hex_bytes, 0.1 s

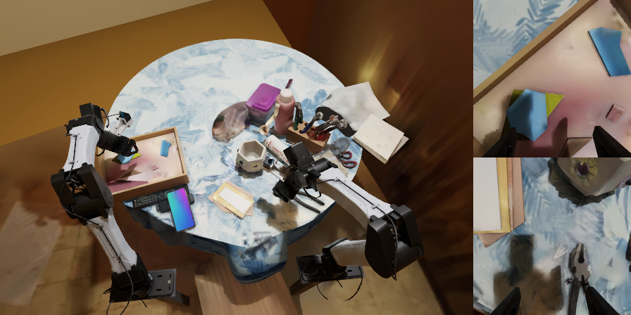R 136 842 413, -31 92 25, 61 0 79, 65. L -442 821 577, 17 92 35, 93 -3 -38, 74. Camera 942, -2 84 54, 100 2 0

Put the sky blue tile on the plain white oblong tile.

7E581E7EC7FD8067FE4D97FE7D381B8117C97E439A
